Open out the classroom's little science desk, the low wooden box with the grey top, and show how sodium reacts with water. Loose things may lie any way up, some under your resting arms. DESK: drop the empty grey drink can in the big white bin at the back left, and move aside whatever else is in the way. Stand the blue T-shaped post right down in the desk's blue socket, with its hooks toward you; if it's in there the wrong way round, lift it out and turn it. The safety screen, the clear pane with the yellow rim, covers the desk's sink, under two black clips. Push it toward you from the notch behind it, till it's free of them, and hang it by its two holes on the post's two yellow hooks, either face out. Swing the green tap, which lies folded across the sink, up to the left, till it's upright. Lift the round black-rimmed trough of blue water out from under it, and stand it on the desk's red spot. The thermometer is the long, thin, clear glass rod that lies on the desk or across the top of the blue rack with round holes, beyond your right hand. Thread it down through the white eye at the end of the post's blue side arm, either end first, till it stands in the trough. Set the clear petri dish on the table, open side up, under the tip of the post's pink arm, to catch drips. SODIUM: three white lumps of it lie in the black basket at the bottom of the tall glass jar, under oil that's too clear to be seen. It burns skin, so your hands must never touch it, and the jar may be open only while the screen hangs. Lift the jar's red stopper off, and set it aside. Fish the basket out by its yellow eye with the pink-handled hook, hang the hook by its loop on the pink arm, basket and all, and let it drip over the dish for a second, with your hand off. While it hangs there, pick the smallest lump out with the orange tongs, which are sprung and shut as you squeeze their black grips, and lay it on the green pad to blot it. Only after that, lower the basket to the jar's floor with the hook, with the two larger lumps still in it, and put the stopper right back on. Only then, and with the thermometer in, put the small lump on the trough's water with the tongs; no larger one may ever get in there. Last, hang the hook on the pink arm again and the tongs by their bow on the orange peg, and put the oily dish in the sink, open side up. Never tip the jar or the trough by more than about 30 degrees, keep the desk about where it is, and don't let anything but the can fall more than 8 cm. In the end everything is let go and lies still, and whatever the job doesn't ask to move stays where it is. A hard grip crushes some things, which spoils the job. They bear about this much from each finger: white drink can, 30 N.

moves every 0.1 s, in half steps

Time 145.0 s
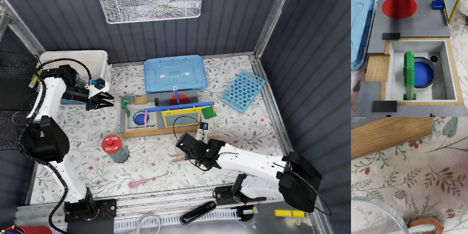C563 R511712321493589546597516483005 L427682362581558507509500400030

R466494501509542491496
R468498503509540489496
R466498503507538485496
R466500503507530483496
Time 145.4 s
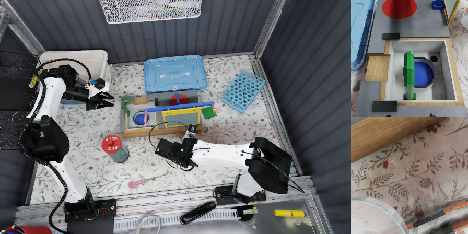C563 R500713319504589545594511469005 L427682362581558507509500400030

R461502505505528482496
R465502509506530480496
R481500513506524480496
R479502512508522481496
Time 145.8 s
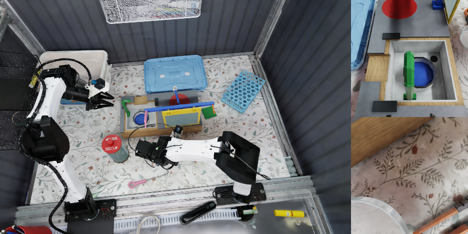C563 R488715320512590543591507459005 L427682362581558507509500400030

R485502511506520478496
R477500512508518481496
R481502513507516483496
R495504512507514485496
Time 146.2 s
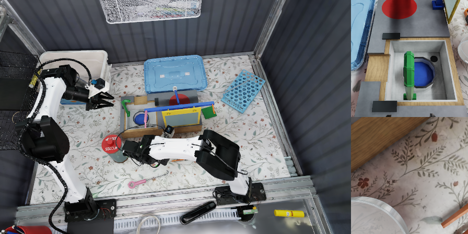C563 R479717321518589541587505452005 L427682362581558507509500400030

R497504514507512487496
R507502511507508487496
R513510509507506487496
R519516508507502489496
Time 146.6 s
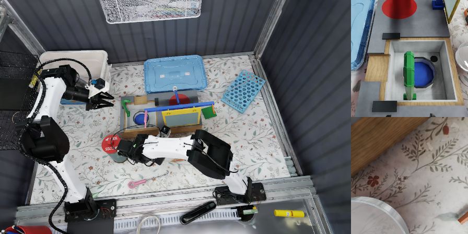C563 R475718322520589540586504449005 L427682362581558507509500400030

R519520508507502489496
R517520509507502491496
R517518507507502491496
R522518506507502489496
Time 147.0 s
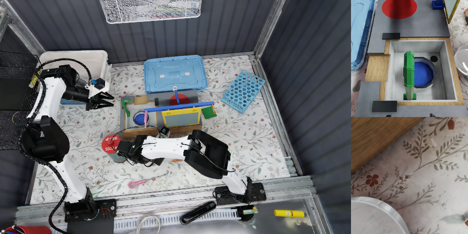C563 R474721322520589540585504448005 L427682362581558507509500400030

R528518506507500487496
R532520505507500487496
R534520505505500484496
R534516505505500484496
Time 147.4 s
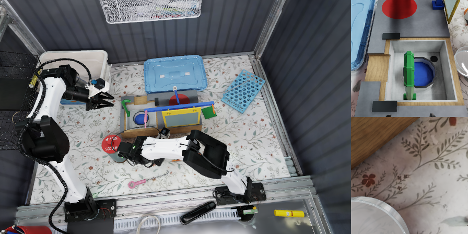C563 R474723322520589540585504448005 L427682362581558507509500400030

R530512506507500487496
R530508506507500487496
R530506506507500487496
R532506507507500487496
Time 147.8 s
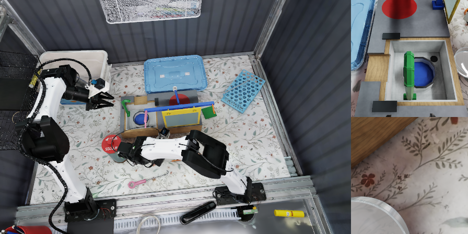C563 R475724322521589540585504448005 L427682362581558507509500400030

R532506505507500487496
R528504504505500488496
R518500505505500490496
R512498503502500494496
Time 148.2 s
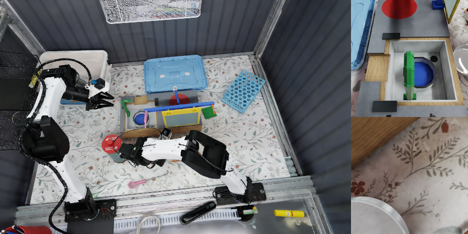C563 R477724322524587542586501448005 L427682362581558507509500400030

R510498503
R506498500
R504498500
hold
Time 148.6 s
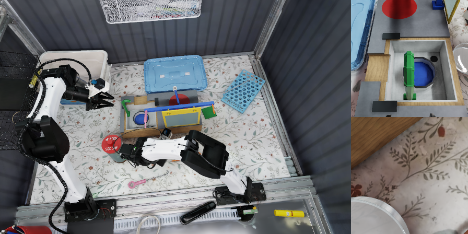C563 R478724322526587543586500448005 L427682362581558507509500400030

hold
hold
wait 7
R498498500500500500516
R498498498500500500516
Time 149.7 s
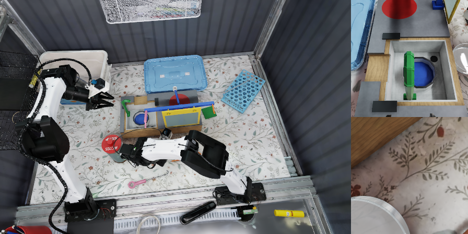C563 R478724322526587543586500448013 L427682362581558507509500400030

R498498500500500500513
hold
hold
hold
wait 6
